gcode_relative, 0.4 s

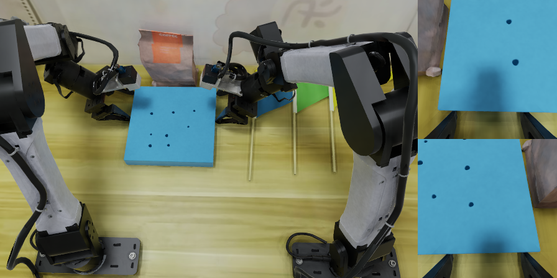R 342 -6 25, 3 66 -75, 100 -5 0, 71. L 345 216 20, 0 -64 -77, -100 0 0, 68. Camera -83 -1 720, 44 3 -90, 3 -100 -2

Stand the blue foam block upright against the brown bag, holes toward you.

T1 G91 G1 X0.0 Y-0.4 Z-0.2 A0.0 B0.0 C0.0 S70.4
T2 G91 G1 X1.1 Y1.3 Z-0.3 A0.0 B0.0 C0.0 S68.7
